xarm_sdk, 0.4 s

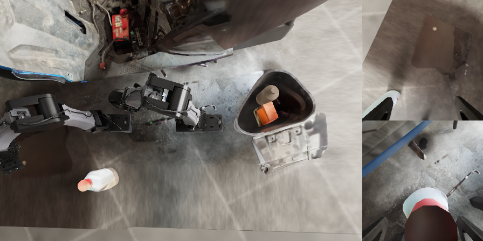R 141 9 328, 48 -18 -86, -44 -90 -5, 92. L -164 560 442, -19 40 -90, 91 42 0, 84. Camera -122 -204 1362, 13 7 -99, 1 -100 -7
right.set_servo_cartesian([141.2, 8.6, 328.3, -176.7, -30.5, -27.7])
right.set_gripper_position(848)
left.set_servo_cartesian([-164.0, 559.9, 442.1, 179.8, -26.3, 115.1])
left.set_gripper_position(779)

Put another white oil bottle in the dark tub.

right.set_servo_cartesian([137.8, 0.4, 323.4, -178.3, -30.3, -26.8])
right.set_gripper_position(849)
left.set_servo_cartesian([-163.9, 559.7, 441.9, 179.9, -26.3, 115.2])
left.set_gripper_position(788)
